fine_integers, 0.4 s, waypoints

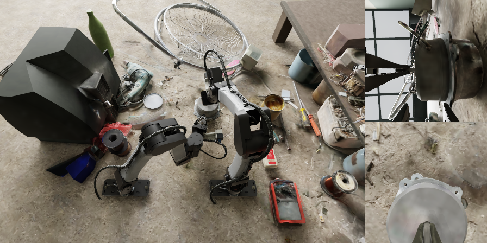R 400 -140 123, 47 11 -88, 22 -97 0, 8. L 310 -113 85, 95 -30 -6, -5 2 -100, 39. Camera -196 -26 920, 51 1 -86, 1 -100 -1
39954,-13990,12340,-29728,-3363,-7607,795,31046,-11304,8470,-10760,14813,-13935,3882

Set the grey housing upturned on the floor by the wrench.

41471,-13669,19288,-29173,-3312,-9221,0,31044,-11303,8432,-10758,14821,-13927,3812
